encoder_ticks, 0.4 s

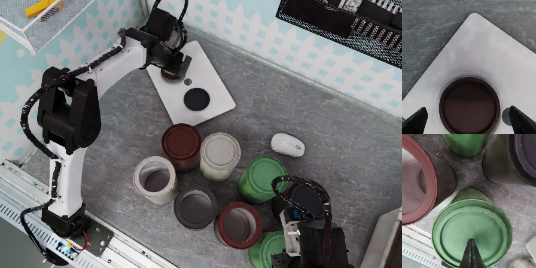R joints 33 69 63 -72 0 0, 190 -181 157, 18 11 -98, 54 -84 0, 0. L joints 3 130 108 -37 0 0, 561 334 59, 49 3 -87, 5 -100 -1, 99. Camera 135 5 762, 33 17 -93, 48 -88 2
2425,2830,2764,1232,2049,2050,0,2082,3531,3274,1623,2049,2047,99

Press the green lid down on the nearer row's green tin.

2429,2840,2729,1201,2055,2053,0,2079,3546,3256,1648,2051,2048,100
